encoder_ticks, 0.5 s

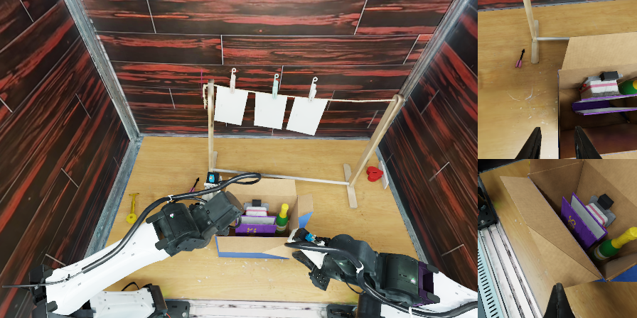R joints 70 42 47 -47 7 5, 114 -91 226, 39 64 -66, 85 -52 0, 0. L joints -57 68 73 -65 -32 -44, 220 128 264, 67 -7 -74, -10 -99 0, 35. Camera -101 53 893, 63 2 -78, 3 -100 0
2839,2523,2582,1514,2128,2104,0,1396,2819,2874,1305,1681,1550,35

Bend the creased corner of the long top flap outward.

2804,2562,2476,1676,2093,2070,0,1456,2838,2799,1435,1716,1610,19
